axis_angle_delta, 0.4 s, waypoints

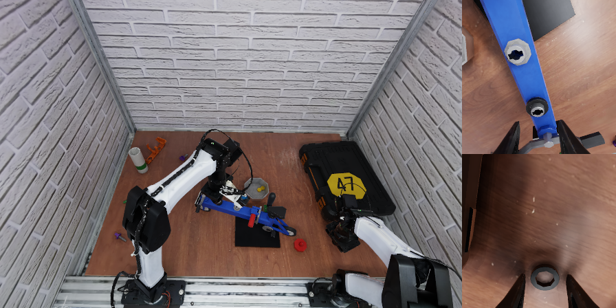R 175 -349 17, 7 -16 -98, -91 -42 1, 42. L 277 101 157, -3 -3 -100, -85 53 1, 39. Camera -115 66 891, 63 -1 -78, 1 -100 2

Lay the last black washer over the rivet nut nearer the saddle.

right position: -0.1 -0.1 -0.2; rotation: -0.76 0.64 -0.14 0.3; gripper: 0.0
left position: 0.0 0.0 0.0; rotation: -0.72 0.55 0.42 0.1
